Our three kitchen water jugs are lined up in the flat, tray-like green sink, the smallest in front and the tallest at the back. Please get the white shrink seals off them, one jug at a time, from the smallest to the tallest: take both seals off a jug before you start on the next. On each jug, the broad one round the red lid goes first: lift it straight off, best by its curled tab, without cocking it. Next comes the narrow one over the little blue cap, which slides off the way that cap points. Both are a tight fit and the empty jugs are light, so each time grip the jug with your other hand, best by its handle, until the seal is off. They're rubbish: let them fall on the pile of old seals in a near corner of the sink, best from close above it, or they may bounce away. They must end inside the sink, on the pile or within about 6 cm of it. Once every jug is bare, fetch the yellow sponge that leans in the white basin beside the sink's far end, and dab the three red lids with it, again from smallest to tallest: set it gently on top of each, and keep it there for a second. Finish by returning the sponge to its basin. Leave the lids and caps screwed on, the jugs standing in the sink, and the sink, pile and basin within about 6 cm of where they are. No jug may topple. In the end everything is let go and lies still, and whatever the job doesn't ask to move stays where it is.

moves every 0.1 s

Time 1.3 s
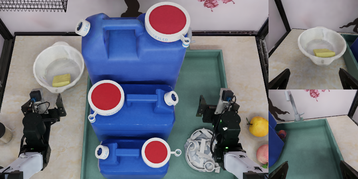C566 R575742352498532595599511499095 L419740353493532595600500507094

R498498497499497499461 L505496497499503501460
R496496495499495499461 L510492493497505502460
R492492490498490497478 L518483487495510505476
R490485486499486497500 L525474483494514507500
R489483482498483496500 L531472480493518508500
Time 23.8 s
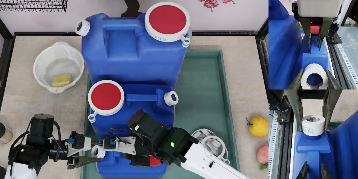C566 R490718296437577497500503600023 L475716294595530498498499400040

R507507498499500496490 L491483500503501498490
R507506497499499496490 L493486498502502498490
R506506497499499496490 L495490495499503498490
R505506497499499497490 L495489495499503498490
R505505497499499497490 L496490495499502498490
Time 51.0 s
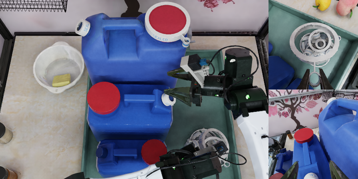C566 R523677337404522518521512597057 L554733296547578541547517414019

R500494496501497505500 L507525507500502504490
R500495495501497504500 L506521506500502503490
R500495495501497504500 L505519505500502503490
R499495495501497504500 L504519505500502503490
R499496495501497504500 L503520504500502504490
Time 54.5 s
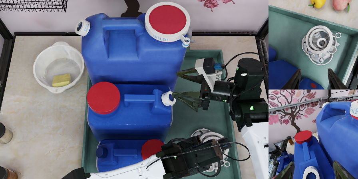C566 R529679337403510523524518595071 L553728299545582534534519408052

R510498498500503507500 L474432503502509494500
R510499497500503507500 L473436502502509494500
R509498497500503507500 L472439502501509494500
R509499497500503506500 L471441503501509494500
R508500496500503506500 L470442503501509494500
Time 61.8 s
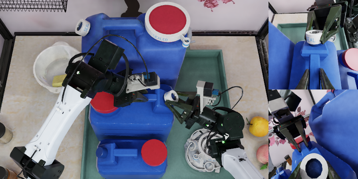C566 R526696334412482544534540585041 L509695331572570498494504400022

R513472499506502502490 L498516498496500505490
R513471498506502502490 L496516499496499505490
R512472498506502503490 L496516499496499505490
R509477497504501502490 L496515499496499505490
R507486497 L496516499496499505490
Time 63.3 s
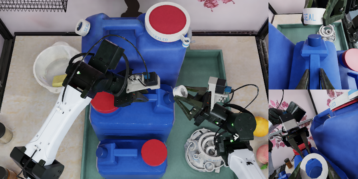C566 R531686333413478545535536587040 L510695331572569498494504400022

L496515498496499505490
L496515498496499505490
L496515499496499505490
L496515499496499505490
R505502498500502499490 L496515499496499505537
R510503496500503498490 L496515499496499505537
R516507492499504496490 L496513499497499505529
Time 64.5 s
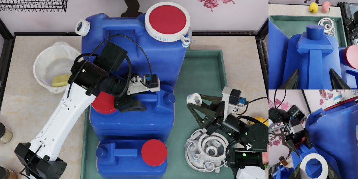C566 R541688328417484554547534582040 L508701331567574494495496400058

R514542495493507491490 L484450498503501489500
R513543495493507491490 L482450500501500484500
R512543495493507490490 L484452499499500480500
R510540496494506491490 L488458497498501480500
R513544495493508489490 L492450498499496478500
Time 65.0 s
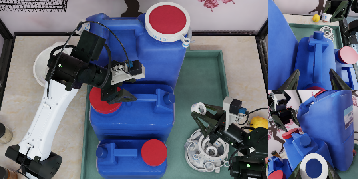C566 R547698325421495562557533575040 L501688333575566497499497400058

R517551494492511488490 L495441499499492476500
R514544496493509490490 L498444498501493479500
R515546495493509489490 L501443504502490478500
R517549495492510488490 L502447509500487479500
R514543495493509490490 L502457508500489483500
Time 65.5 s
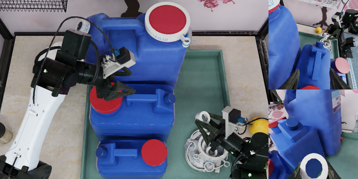C566 R553712322430509571570530565040 L499677335586551506514487402058

R514544493493509489490 L502453512501487482500
R516546492492509487490 L502452513500484481500
R521552490491510486490 L502452514499481480500
R522554488490511485490 L501449517500479480500
R522555486490510485490 L502447518501477479500
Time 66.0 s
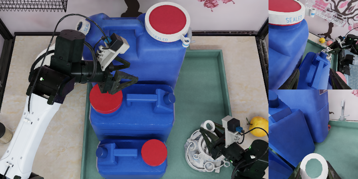C566 R560725319442523578582524553040 L500671341589541521534473410058

R521552486490509485490 L502450517501478480500
R516542489492506488490 L502456512503483483500
R513536489492505490490 L501457509504486484500
R512533490493504492490 L500459507505488485500
R512531490494504492490 L499461505505489486500
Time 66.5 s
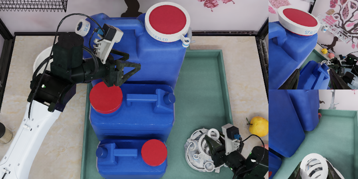C566 R566735315454535582589516543040 L501667347587533537548461421058

R510528491494503493490 L499461502507490487500
R507525492495502494490 L499462500508492489500
R505522493495501495490 L499462499508493490500
R505520493496501496490 L498462498509495490500
R505519493496501496490 L498464498509495491500
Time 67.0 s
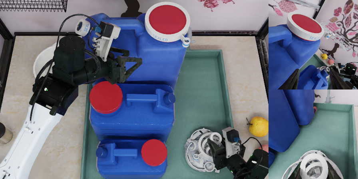C566 R570740313459540582591512539040 L501665349584529545554456428058

R505519493496501497490 L498465497509495491500
R504519494496500497490 L498465496509496491500
R502517495496500498490 L498466495509497492500
R500514496497499498490 L498466495510499492500
R498513496497499499522 L498466494510500493500
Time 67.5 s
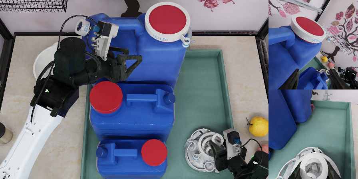C566 R571742312462542582592510538041 L501665350583527549556453431058

R498513496497499499522 L498467493510500494500
R498513496497499500520 L498467492510500494500
R498512496497499500500 L499469493510501495500
R498509497 L500477495508501496500
R499505499 L501488499504501498500
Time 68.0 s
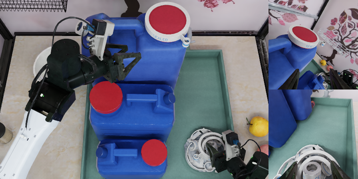C566 R571744312462544581592510538061 L500657348584520551554456428058

R499503499 L502497501
R500503500
R500501500
hold
L501501501
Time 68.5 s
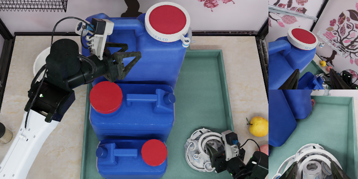C566 R571745311461545581592511538061 L501655348584518551553457427058

L501503501
L501505502
L501507503
L501506502
L500504501
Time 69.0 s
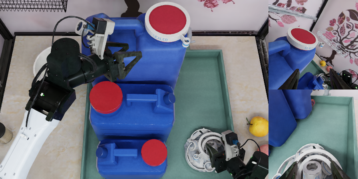C566 R571745311461545581592511538061 L501656349584518550553457427058

L499502500
hold
hold
hold
hold
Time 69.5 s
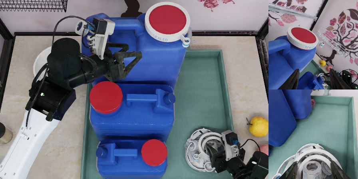C566 R571745311461545581592511538061 L501656349584519550553456427058

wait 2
R498491504501499500495 L500498502500497498508
R496483507501499500495 L500497503498494495508
R493470513502498500500 L500494507496489492505
R492459517503498500500 L500493510495485489500
R495467514 L498491508497487490500
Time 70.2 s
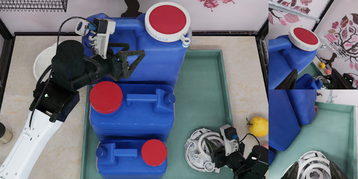C566 R568736315458542580590509543057 L503657350581518555556450433066

R496469513501500501500 L495489509497485488500
R495468514 L493486509497483486500
R494468514500500501500 L493484507497484486500
R493464516501500501500 L492483506497483485500
R493464515501500501500 L490482508497481483500
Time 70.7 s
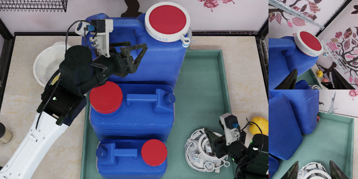C566 R565724321455541580589507546057 L503656354573513567559440447066

R494469514 L490484507498482485500
R493466515501500501500 L490485507497482484500
R492465515500500502500 L489486508497481483500
R493469513 L489488507498483484500
R492466515501500501500 L489491507497482484500
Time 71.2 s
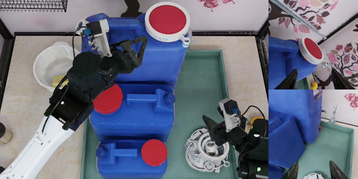C566 R562711327452539579587507549057 L503654357561507579558429461066

R491467515501500501500 L488492507497481483500
R492469513 L488492506498483485500
R492466514502500502500 L489495507497482484500
R491466515501500502500 L488498509497481483500
R491470514 L490500509497483485500
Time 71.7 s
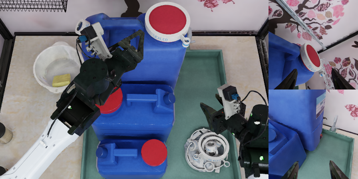C566 R557699334450536578585506552057 L501651358547501588552418474066

R490467515502500501500 L490504510496482484500
R489466515502500501500 L490509512495481484500
R491471513 L491509511496483486500
R490468514502501502500 L490509510497483484500
R490468515501501502500 L488507510497481483500
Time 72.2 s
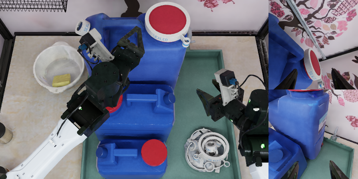C566 R553688339447533578584505554057 L499653361532501595544411486066

R491471513 L489505508498484484500
R490469515502500502500 L490509509498483484500
R489468515502500502500 L488509510498481483500
R491473513 L488506508499484485500
R490471513502501502500 L487508509499483484500
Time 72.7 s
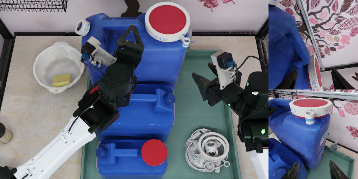C566 R548675346445529578582503557057 L497657364512501599530405497066

R490474512501501502500 L486508509500484484500
R490473513502501502500 L487508509500484484500
R494481509 L491507506501488488500
R496485507 L491507506501489489500
R496486506500501501500 L492506505501490490500
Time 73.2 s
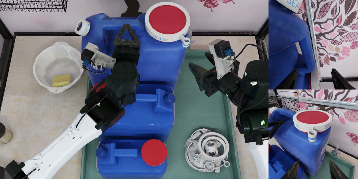C566 R544667350444526578581503558057 L493661367498501600517401502066

R495485507 L493508505501491491500
R495488506 L494509505500492492500
R496490505500501501500 L494508505500493493500
R497490504 L494507504500493493500
R497490504 L495507504501493494500
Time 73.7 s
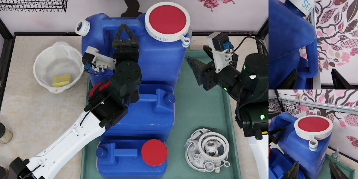C566 R543663352443525578581502559057 L492663369492502600510401503066

R497490504500501502500 L495508504500493494500
R497491504 L495507504500494495500
R499494503 L496505503500495496500
R499495502 L496503502500496498500
R499496501 L497502501500497498500
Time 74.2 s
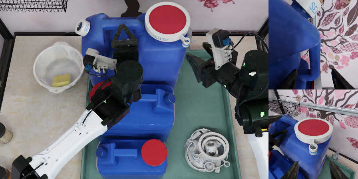C566 R542661354443525578581502559057 L491664370488502599506400503066

R499496501 L497503501
R499496501 L498504501
R500496501 L498504501
R500497500 L499503501
L499502500
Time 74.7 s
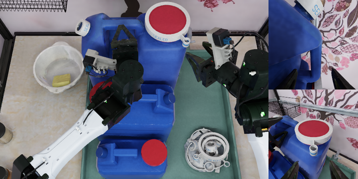C566 R542660354443524578581503558057 L491665370486502599505400503066

hold
hold
hold
hold
R493502510 L499500512
R486504519 L498500523
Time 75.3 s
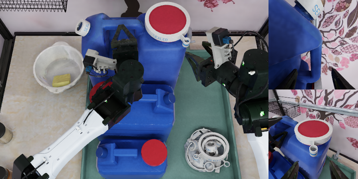C566 R540661355443525578581504558057 L491665371485502599504400503066

R481507526 L498499531
R482507528 L495500534
R488502523503501500500 L496501526
R493496517505501501500 L499500518499502502500
R498490508506501501500 L501501508499503502500
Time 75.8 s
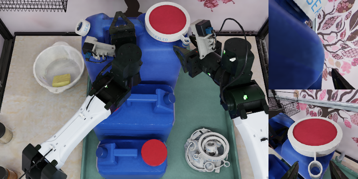C566 R534666363443528577581505558057 L489664381484502599503400502066

R501488503505501501500 L502501503499502502500
R501489501504500501460 L501502502499502503460
R501491500504500501460 L500502501499502503460
R500493500503500501461 L500502501499502502460
R500494501503500500481 L500500501499501502473
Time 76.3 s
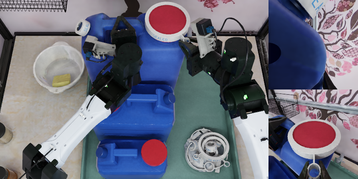C566 R534665363443527578581504558019 L490664381485502599503400503027

R500494501503500500482 L500500501499501502474
R501494500503500500482 L500500501500501502474
R500494500503500500490 L500500501500501502474
R500491500503500500490
R500489500
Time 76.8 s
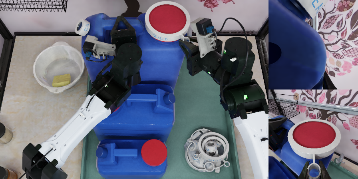C566 R534664364443526578581504558019 L490664381485502599503400503027

R501485500
R501484500
R501485500
R501492501
R501501502496500499490
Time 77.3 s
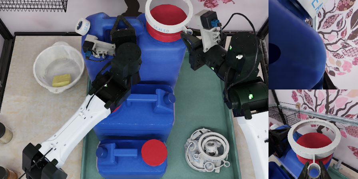C566 R534655363443520579581501558019 L490664382485502599504400502027

R501505501495500499490
R501506501494500498490
R501502501495500499490
R501503501496500499490
R501504500496500499490
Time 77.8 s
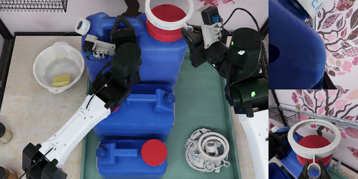C566 R534652364443521579581501558019 L490664382485501599504400502027

R501504500495500499490
R501503501496500499490
R501505501496500499490
R501509501495500499490
R501511501495500499490
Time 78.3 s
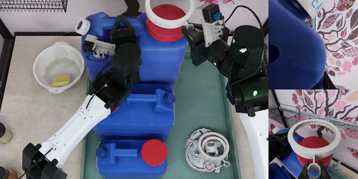C566 R534650363443521579581502558019 L490664382485501599504400502027

R501511501496500499490
R501510501496500499490
R501510501496500499490
R500509501496500499490
R500507501
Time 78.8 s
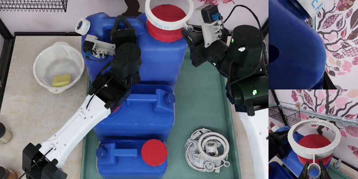C566 R534652364443524578581503558019 L490664382485501599504400502027

R500504501
hold
R500497499
R500497499
R500497500
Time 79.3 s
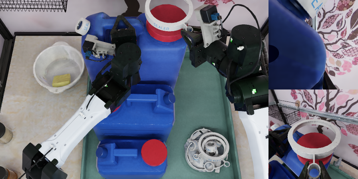C566 R534653364443525578581503558019 L490664382485501599504400502027

R500498500
hold
hold
hold
R505495494 L500500500499500500540
R511491487502500500490 L500501500499500500540
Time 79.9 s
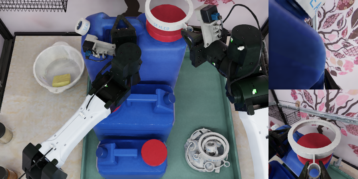C566 R534653364443525578581503558019 L489666381485503599509401505049

R518486477 L500499500500500498532
R525480466504501500490 L500492500504500492500
R521481465504500500490 L500489500505500490500
R520484461503499499490 L501489500505500490500
R520491462 L501489499505500491500
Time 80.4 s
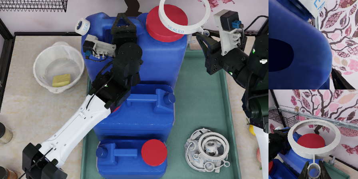C566 R543644354446520582583500555019 L489667381485505599511401507066

R520500468499499498490 L501490499504500492500
R521506466498499498490 L502489486503500495500
R521509462498498497490 L504489472502500497500
R523510458498498497490 L504488460
R521515459498498496490 L504488454
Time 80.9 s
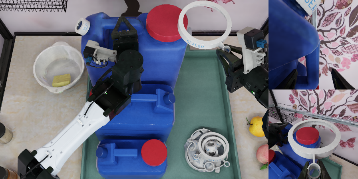C566 R554644342449521583585498552019 L492662373488502599504400503066

R517521461497497496490 L501489455501499501500
R514527465496497495490 L499493457500498502500
R508523476496497496490 L497500472499497503500
R506528477495497496490 L494500480499498505500
R507534476494496495490 L491500486499499507500
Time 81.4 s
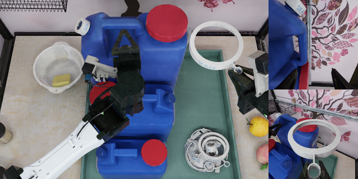C566 R561651331452526583586495551019 L493656359490499599502400499066

R512542472493497495490 L489499485499500509500
R508532476495497496490 L491498487500501508500
R504533476495496496490 L490496491501502508500
R503536477495496495490 L492499495501503510500
R506544475494497495490 L492500497501504511500
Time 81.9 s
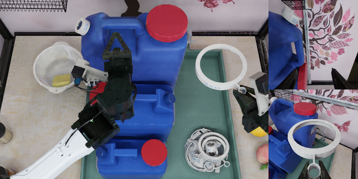C566 R567663324455535582586493550019 L488652354491496600506400496066

R503536479495496496490 L495503498500504510500
R502535479495496496490 L492502501501504510500
R502538480495495496490 L490501503501504510500
R503546477493496496490 L489502505501505511500
R500537480494496497490 L492502504501505510500
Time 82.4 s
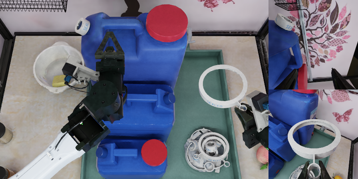C566 R571676318458542581586491550019 L484649354496493600511401493066

R499536480495496497490 L493503504501505510500
R500538480495496497490 L493504505502506511500
R502546477494496497490 L491504506502506512500
R499536481495496498490 L493505505502505510500
R498536481495495498490 L493503505502505510500
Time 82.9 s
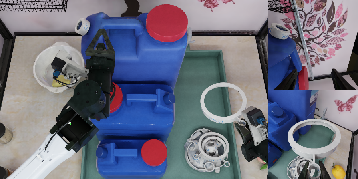C566 R574690311463551578586488549019 L479647355502488599517402488066

R497538480495495498490 L494504505502506510500
R499546478494496498490 L491504506503506511500
R496537481495496500490 L493505505502505510500
R496536481495495500490 L494505504503506510500
R496536480496495499490 L494505505503506511500
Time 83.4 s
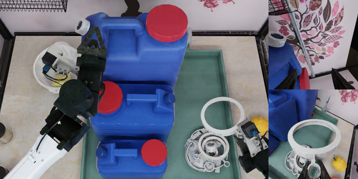C566 R577703305467557575585485550019 L475646356508484598523404482066

R497545478494496499490 L491506506503507511500
R494536481496495500490 L494505505503505510500
R493534482496495500490 L496505504503506510500
R494534483496496500490 L497506504503506510500
R494536482496496500490 L495507505503506510500
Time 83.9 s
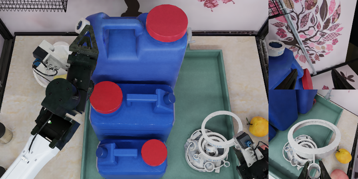C566 R579716300469563572584483551019 L471645357514480597528407477066

R493532483496496501490 L495507504502505509500
R493526485497497501490 L498506503502505508500
R492522487497497501490 L500506502502504507500
R491519488497497502490 L500508503501503507500
R491517489497497503490 L499509503501502506500
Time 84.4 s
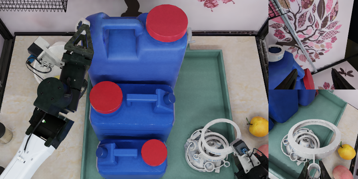C566 R581724296471566569583481553019 L469645358520478595531409472066

R491517489497498503490 L499509503500502506500
R491517490497499504490 L498508503500502505500
R490516490497499504490 L498507503501501505500
R491516490497499504490 L498508503501501505500
R491513491497499504490 L499509503500501505500
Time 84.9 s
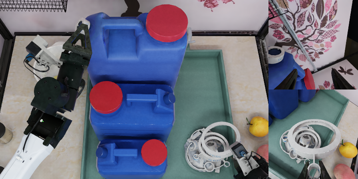C566 R581728295472567569582480553019 L468645358522477595532410471066

R490511492497499505490 L499509502500501505500
R489509493497499505490 L500508502500500505500
R489508493497499505526 L500508502499500504500
R489508493497499506526 L500508502499500504500
R489508493498499506522 L500508502499500503500
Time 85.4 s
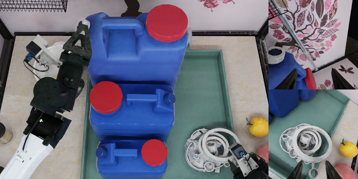C566 R581729294472568568582480554043 L468646358523477595534411470066

R490507494498499505500 L499506502
R492503497499500504500 L499503501
R495500499
R497499501
R498499501
